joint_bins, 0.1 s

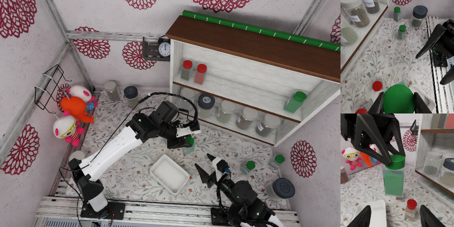R joints 49 16 22 -10 8 2, 172 -136 265, 75 66 -5, 66 -75 -1, 65. L joints -46 101 109 -58 29 29, 239 -72 309, 4 -74 -67, -100 -5 -1, 41. Camera -91 -3 982, 57 2 -82, 5 -100 1

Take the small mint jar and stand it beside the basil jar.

126 145 127 146 126 128 202 128 128 128 128 128 128 76
